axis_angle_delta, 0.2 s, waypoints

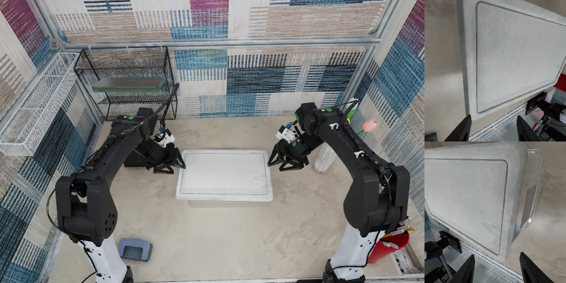R 344 -175 173, -2 54 -84, -2 -84 -54, 50. L 344 153 173, -1 -54 -84, 0 -84 54, 49. Camera -117 30 872, 63 0 -77, -2 -100 -2

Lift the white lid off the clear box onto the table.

right position: 0.5 -0.3 -1.3; rotation: 0.00 -0.30 -0.96 1.6; gripper: 5.0
left position: 1.4 0.0 -1.4; rotation: -0.01 -0.04 -1.00 1.6; gripper: 5.0
